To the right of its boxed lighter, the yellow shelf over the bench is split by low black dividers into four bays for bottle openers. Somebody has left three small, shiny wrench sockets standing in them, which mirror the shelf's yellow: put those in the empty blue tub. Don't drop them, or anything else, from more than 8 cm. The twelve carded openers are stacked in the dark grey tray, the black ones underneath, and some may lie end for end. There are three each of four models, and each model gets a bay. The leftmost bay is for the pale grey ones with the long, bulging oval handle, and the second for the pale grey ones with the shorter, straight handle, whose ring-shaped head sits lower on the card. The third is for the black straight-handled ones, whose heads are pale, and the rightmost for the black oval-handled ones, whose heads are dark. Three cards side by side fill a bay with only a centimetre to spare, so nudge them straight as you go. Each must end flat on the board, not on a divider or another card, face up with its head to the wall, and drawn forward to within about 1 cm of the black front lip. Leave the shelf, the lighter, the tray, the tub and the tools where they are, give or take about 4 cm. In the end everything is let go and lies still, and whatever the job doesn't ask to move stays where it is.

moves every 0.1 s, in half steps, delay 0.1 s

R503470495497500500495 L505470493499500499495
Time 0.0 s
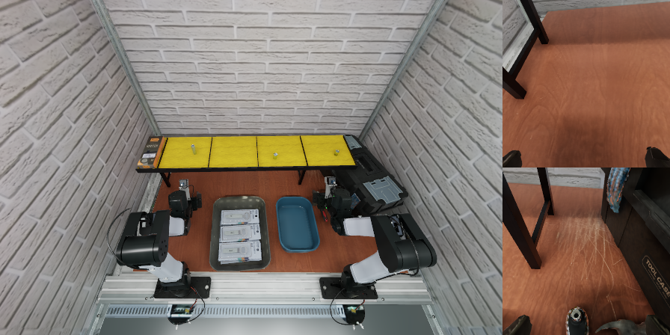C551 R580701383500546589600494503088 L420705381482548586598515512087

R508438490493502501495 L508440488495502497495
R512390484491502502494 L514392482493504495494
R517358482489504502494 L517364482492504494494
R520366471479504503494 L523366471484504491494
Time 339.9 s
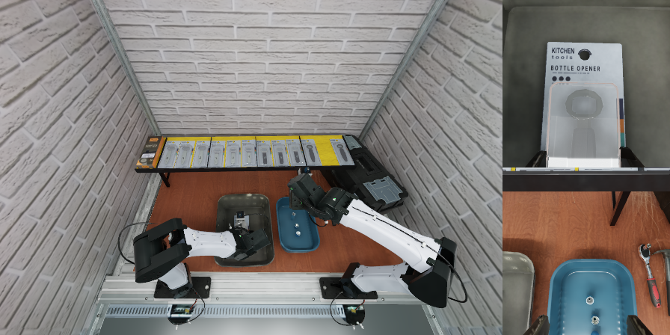C551 R542666356499575566600499503060 L486715335497582558600502503049

L500506497499500499510
L501504499
hold
hold
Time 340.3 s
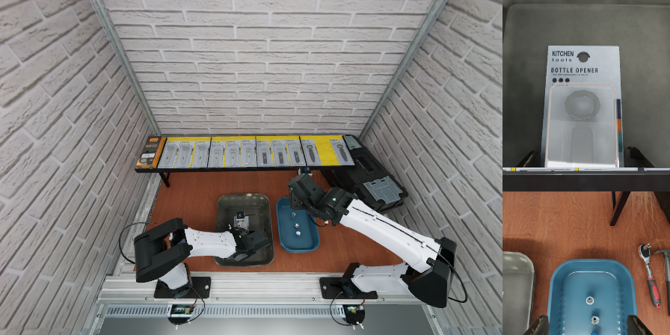C551 R542666356499575566600499503060 L486716335497581558600501503060

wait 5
L504474502
L508446503
L510416502
L507396502
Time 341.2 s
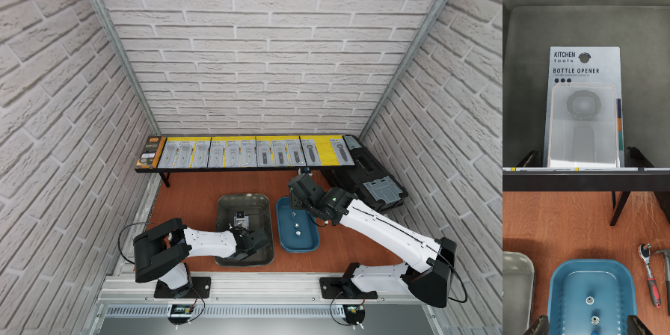C551 R542666356499575566600499503060 L487711335497582558600502503060

L497396497
L475406496
L459410494495502507500
L453416496495504507500
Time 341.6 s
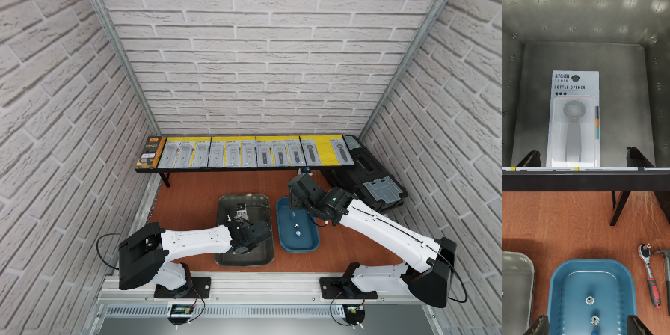C551 R542666356499575566600499503060 L487696336499581559600498503060

R483508493 L435434502497508505500
R465514488 L417456507495512507500
R450520483 L408472508495514507500
R437524481 L406484506495518507500
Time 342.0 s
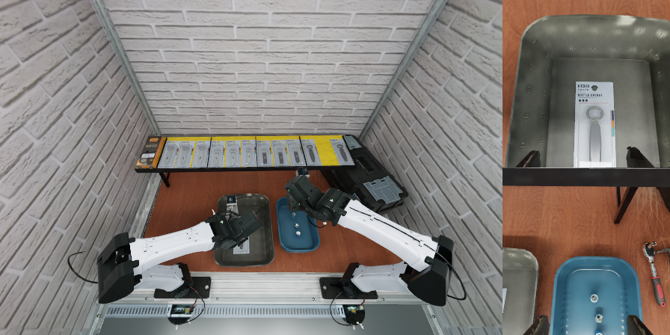C551 R537668354498576565600498506060 L475687338500580559600498503060

R433524482503506500500 L415488507495522507500
R427526482504508502500 L420488507495524507500
R452516489504508502500 L450490502497522505500
R454518488506508500500 L455492500496524504500
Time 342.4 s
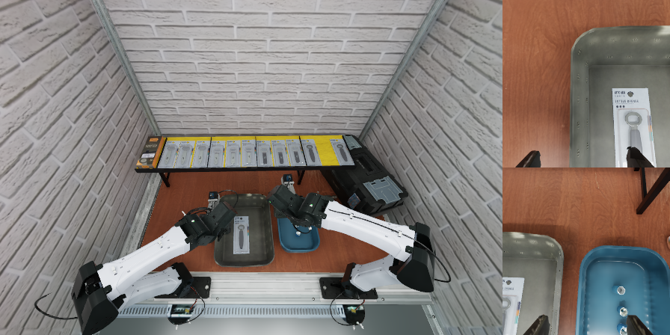C551 R525673350497577563600498508060 L461685340500581559600500501060

R448516487507510502500 L448492501496524504500
R432524481506508500500 L429488508497522503500
R451522487504508499500 L455488503500524500500
R454520488504508499500 L463490501497528500500
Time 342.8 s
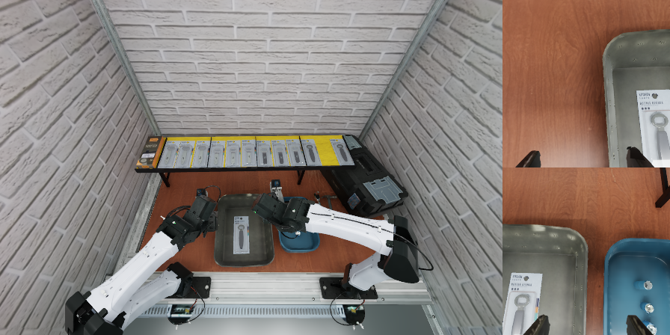C551 R516676347496577564600499507060 L450684342500581558600501499060

R450520486507508499500 L462492502497530500500
R433524479507506499500 L444486507499526499500
R454524482504506496500 L469486504501528499500
R458526484504506496500 L490482504506530497500
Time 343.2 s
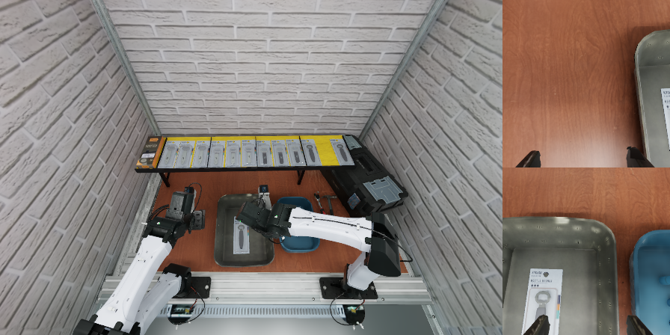C551 R505680344496576564600500506060 L439684342501583555600501497060

R456524483504508496500 L500478506507530496500
R440528478506506495500 L487476509507522496500
R459526481505504493500 L492474510507518496500
R468538483503506492500 L507472510510518496500
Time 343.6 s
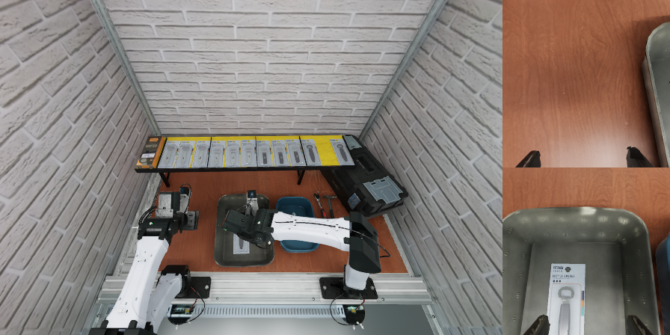C551 R493684341494576565600502506060 L434685342505584554599501490060

R471544486503506492500 L515470511510516496500
R456554483506506492500 L512472511510512496500
R468570483505504490500 L509472510510508496500
R488572489505504493500 L508472509510508496500
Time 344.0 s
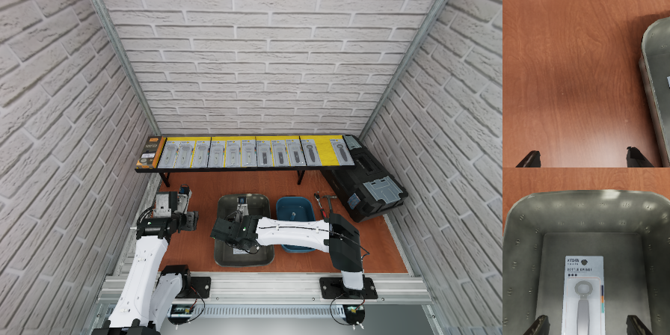C551 R485692338496576564600501505060 L435684342508584554599500485060

R504564499506504495500 L505476509509506498500
R511558501506504495500 L504486504506504497500
R511554501506502492500 L503494503
R511544501506502492500
